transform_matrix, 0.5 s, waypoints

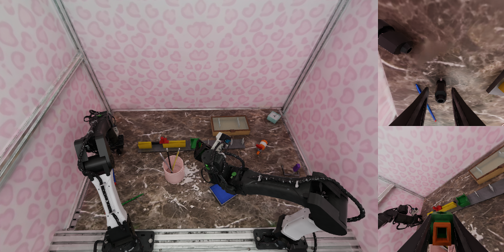R 321 0 227, 93 23 -27, -3 -71 -70, 38. L 421 442 31, 0 0 -100, 22 -97 0, 44. Camera -117 58 883, 63 0 -77, -1 -100 -1
right matrix: 0.354 -0.032 0.935 0.321 -0.664 -0.712 0.228 0.000 0.658 -0.702 -0.273 0.227; gripper: 0.038
left matrix: 0.974 0.225 0.001 0.421 0.225 -0.974 0.003 0.442 0.001 -0.003 -1.000 0.031; gripper: 0.044

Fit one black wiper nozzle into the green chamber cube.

right matrix: 0.353 -0.032 0.935 0.321 -0.666 -0.711 0.227 0.000 0.657 -0.703 -0.272 0.226; gripper: 0.024
left matrix: 0.974 0.227 -0.003 0.421 0.227 -0.974 0.003 0.441 -0.002 -0.003 -1.000 0.028; gripper: 0.039
